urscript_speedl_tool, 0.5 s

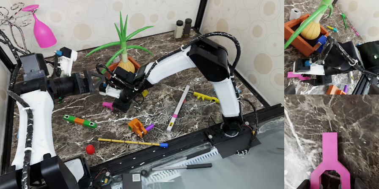R -114 711 505, -48 87 11, 22 0 98, 60. L -173 483 448, 61 45 65, 77 -55 -34, 95. Camera 730, 0 78 62, 100 0 0

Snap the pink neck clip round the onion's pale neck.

speedl(in_tool([0.000, -0.001, 0.000, 0.00, -0.01, 0.00]), a=5) # right
rq_move(110) # right
speedl(in_tool([0.000, 0.000, 0.000, 0.00, 0.00, 0.00]), a=5) # left
rq_move(0) # left
